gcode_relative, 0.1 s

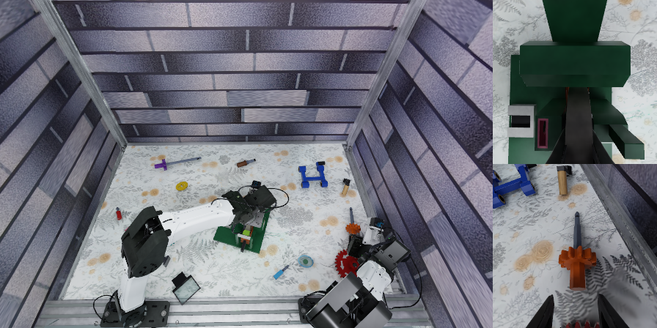R 211 -444 66, 75 -12 -65, -29 -95 -14, 45. L 293 -60 105, 44 -12 -89, -30 -95 -2, 20. Camera -115 -36 903, 63 -1 -78, -2 -100 0

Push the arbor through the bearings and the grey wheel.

T1 G91 G1 X1.6 Y3.3 Z1.0 A-1.4 B0.1 C1.0 S44.7
T2 G91 G1 X0.0 Y0.0 Z0.0 A0.0 B0.0 C0.0 S0.2
